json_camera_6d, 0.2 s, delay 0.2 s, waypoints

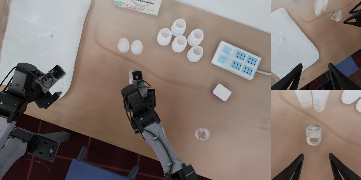R 11 8 1368, -4 -41 91, 100 -10 0, 67. L -280 -15 1251, 37 -20 91, 62 78 -8, 69. Camera 1412, 0 -9 -100
{"right": {"position": [0.011, 0.008, 1.368], "rotation": [-0.088, -0.907, -0.412, 0.995, -0.099, 0.004], "gripper": 0.067}, "left": {"position": [-0.280, -0.015, 1.251], "rotation": [0.691, -0.592, -0.415, 0.621, 0.780, -0.078], "gripper": 0.069}}

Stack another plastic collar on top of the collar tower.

{"right": {"position": [0.004, -0.008, 1.356], "rotation": [-0.076, -0.876, -0.477, 0.996, -0.087, 0.001], "gripper": 0.068}, "left": {"position": [-0.280, -0.015, 1.250], "rotation": [0.690, -0.594, -0.413, 0.623, 0.778, -0.078], "gripper": 0.070}}
